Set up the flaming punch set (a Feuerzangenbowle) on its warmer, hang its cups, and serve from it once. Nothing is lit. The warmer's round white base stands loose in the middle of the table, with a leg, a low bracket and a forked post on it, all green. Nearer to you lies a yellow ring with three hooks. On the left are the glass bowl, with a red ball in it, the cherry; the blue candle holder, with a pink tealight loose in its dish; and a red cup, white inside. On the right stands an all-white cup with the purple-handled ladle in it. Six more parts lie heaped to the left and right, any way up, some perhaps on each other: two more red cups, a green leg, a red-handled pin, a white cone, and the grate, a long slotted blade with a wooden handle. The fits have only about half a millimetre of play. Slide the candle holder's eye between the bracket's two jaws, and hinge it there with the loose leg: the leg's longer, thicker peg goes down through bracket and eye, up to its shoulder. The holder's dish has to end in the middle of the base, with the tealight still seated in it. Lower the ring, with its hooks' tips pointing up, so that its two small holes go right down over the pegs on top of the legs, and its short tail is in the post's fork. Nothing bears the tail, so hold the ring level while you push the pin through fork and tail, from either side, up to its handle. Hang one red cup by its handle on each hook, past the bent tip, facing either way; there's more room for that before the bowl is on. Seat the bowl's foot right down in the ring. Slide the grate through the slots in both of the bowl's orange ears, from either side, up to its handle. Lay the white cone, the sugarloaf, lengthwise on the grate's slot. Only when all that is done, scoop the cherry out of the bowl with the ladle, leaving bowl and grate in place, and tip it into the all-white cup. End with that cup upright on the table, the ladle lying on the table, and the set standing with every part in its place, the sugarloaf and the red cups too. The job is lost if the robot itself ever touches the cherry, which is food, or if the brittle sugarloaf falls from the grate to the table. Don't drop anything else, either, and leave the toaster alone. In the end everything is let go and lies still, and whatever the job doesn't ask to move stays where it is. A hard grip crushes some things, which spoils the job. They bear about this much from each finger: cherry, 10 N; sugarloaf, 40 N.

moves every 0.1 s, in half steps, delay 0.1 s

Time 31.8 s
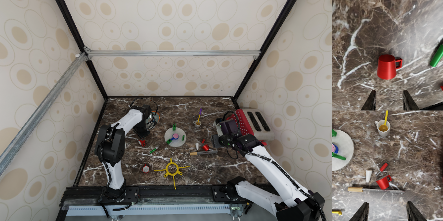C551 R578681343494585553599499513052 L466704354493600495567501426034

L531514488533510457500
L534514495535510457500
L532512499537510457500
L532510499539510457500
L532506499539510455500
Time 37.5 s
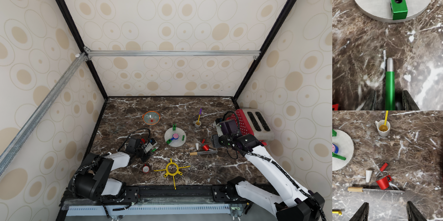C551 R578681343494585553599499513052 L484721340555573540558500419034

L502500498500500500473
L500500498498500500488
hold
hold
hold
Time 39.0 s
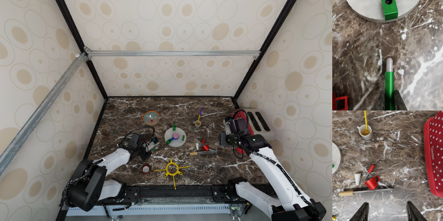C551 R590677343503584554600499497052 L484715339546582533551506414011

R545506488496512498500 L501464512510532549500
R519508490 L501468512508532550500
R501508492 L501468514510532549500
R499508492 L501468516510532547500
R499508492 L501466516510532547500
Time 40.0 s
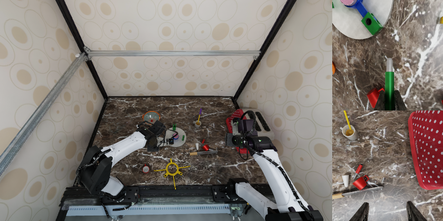C551 R597678341507585552599498489052 L491701343509596528501528404011

L506468522510532547500
L506468522512532547500
L508470521510532549500
L510472523510532549500
L512474525510532549500
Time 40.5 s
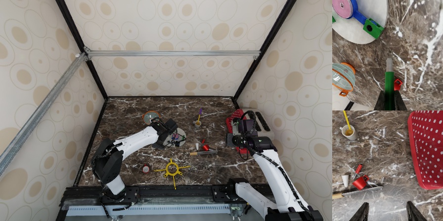C551 R597678341507585552599498489052 L496697346489594533474529408011

L512476525510532549500
L514478527512532549500
L518482527512534549500
L518486527510534549500
L520490528510534549500
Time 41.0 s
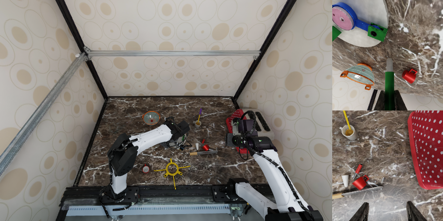C551 R597678341507585552599498489052 L502695350472587541449522417011

L520492530510532549500
L522496528510532551500
L524500528510530547500
L526502526509530543500
L524504522509524535500
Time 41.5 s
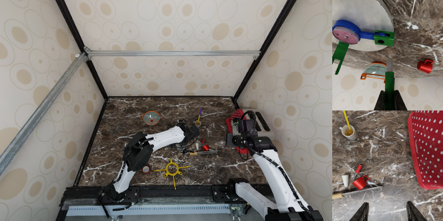C551 R597678341507585552599498489052 L509697354460577550430509429011

L522504520508518527500
L515502517508514519500
L507504513505510514500
L501506512505506512500
L503510510505506510500
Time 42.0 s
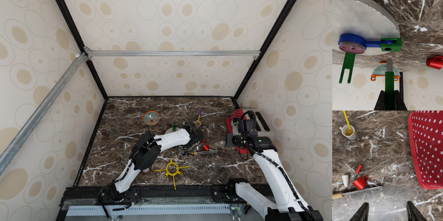C551 R597678341507585552599498489052 L513700356456571555424502436011

L503514510505504508500
L501516508505504508500
L496516506503504508500
L494516504503504510500
L494514502503504510500
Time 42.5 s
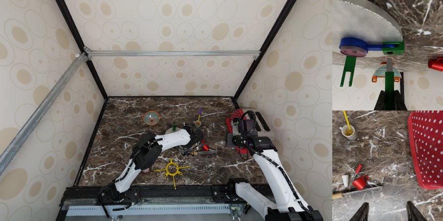C551 R597678341507585552599498489052 L513701356456571556423503436011

L494510504503504510500
L494508504503504510500
L494506504503504510500
L494506504503504510500
L496506502503504508500
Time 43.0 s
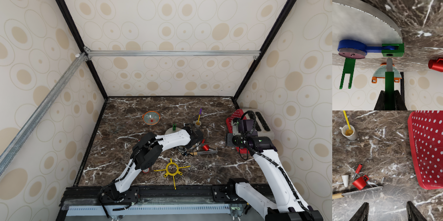C551 R597678341507585552599498489052 L513702356455570556423502436011

L498502502
hold
hold
hold
hold
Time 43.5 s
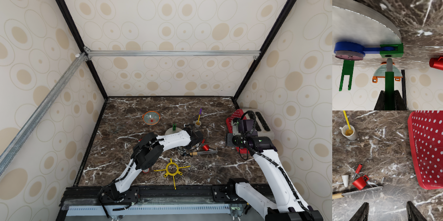C551 R597678341507585552599498489052 L513703357454568557422500438011

hold
L502502498
L502504498
L502506498498500500500
L502508498
L502510500
L504510500
L504510502
L502510504
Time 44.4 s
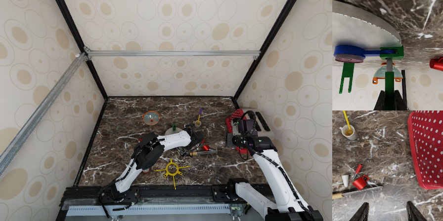C551 R597678341507585552599498489052 L513704357454568557422499438012

L500510506500498498500
L498510506
L498512504
L498516502500498496500
L500520502
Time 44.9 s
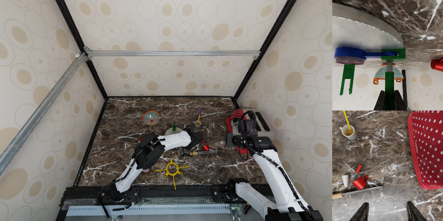C551 R597678341507585552599498489052 L513705357454567558421499438012

L500522502
L500520500
L498522500
L498516500
L498512500
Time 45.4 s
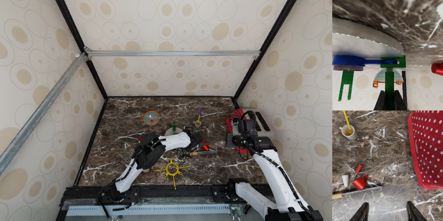C551 R597678341507585552599498489052 L513708357454567559421500438012

L498508500
L498508500
L498506500
L498506500
L498506500
L500506500
L500504500
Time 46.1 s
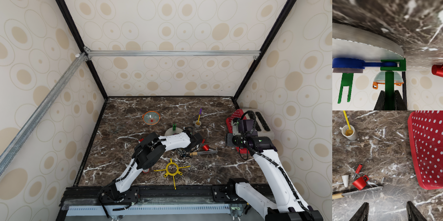C551 R597678341507585552599498489052 L513708357455567559421501438012

hold
hold
hold
L500502500498500500514
L500502500498500500514
L500500500498500500510
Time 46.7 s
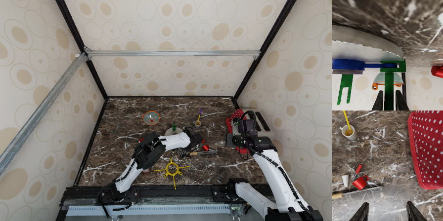C551 R597678341507585552599498489052 L513709357455568558422501438020

L502496500
L502494500
L502492500
L501478482500500506500
L497466464497496510500
L520458448496494496500
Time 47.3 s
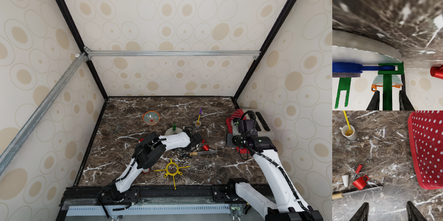C551 R597678341507585552599498489052 L512710357454568556422499437025

L541460439497494484500
L542474445496494480500
L516482447492486471500
L492486448487478463500
L476486448484474455500
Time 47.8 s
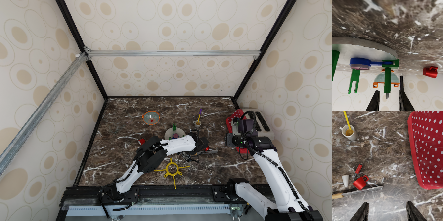C551 R597678341507585552599498489052 L519706347458574553423502436025

L480482451486472449500
L487486457486470445500
L493494460483470443500
L495498460483470443500
L497496462483472443500
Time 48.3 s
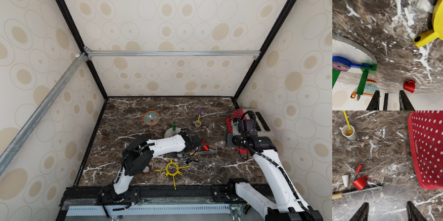C551 R597678341507585552599498489052 L512705338471588538436512424025

L501494464483472441500
L503494466483472441500
L505494467483472441500
L507494467483472441500
L509492467483472441500
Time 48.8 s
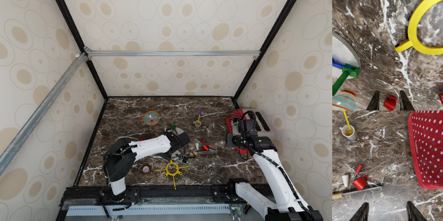C551 R597678341507585552599498489052 L507706331492597524455518413025

L509492467483472441500
L509490467483474441500
L510490469483474441500
L510488469483474439500
L510488469483474439500
